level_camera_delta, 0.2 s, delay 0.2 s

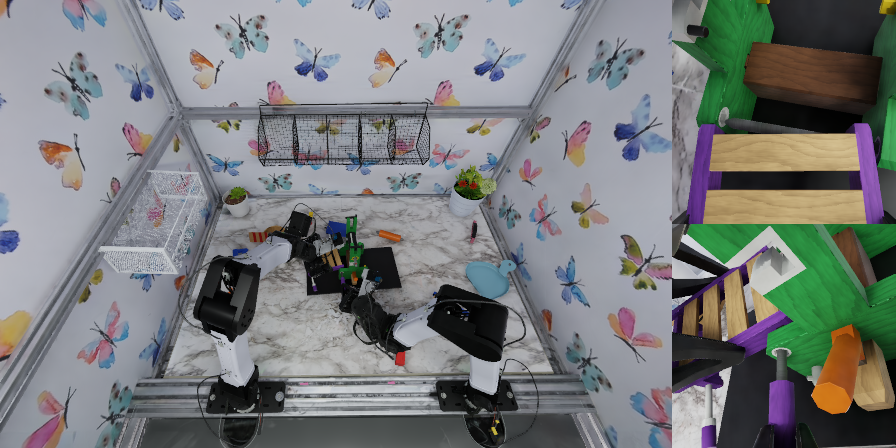R 29 823 408, -42 35 84, 76 65 10, 12. L -34 806 505, 53 80 27, 30 13 -95, 83. Camera 881, 0 78 63, 100 0 0

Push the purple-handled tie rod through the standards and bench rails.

R499499490499500500488 L499499502501500500459
